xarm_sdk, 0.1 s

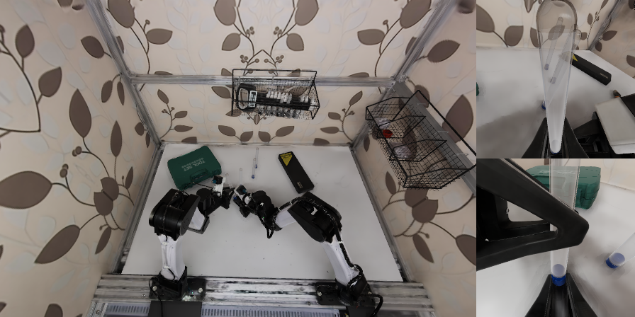R 375 100 12, 54 74 -40, 80 -60 -1, 14. L 394 120 76, 73 -64 -24, -57 -76 30, 14. Camera -98 69 918, 63 3 -78, 2 -100 -1
right.set_servo_cartesian([375.2, 99.5, 11.8, -178.0, -66.2, 51.5])
right.set_gripper_position(126)
left.set_servo_cartesian([393.6, 120.4, 75.8, 129.1, -67.3, 11.9])
left.set_gripper_position(127)

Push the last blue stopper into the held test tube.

right.set_servo_cartesian([375.6, 99.2, 11.8, -178.0, -66.2, 51.4])
right.set_gripper_position(0)
left.set_servo_cartesian([392.5, 118.7, 71.0, 129.2, -67.6, 11.7])
left.set_gripper_position(0)
